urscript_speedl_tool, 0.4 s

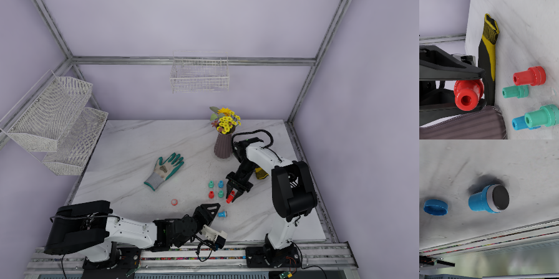R 95 757 323, -38 79 -48, 81 3 -59, 25. L 31 748 271, 72 31 62, -25 95 -18, 39. Camera 866, 1 77 64, 100 -1 0

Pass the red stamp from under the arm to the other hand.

speedl(in_tool([0.001, 0.000, 0.000, -0.01, 0.01, -0.01]), a=5) # right
rq_move(255) # right
speedl(in_tool([0.000, 0.001, 0.000, 0.01, 0.00, 0.00]), a=5) # left
rq_move(152) # left
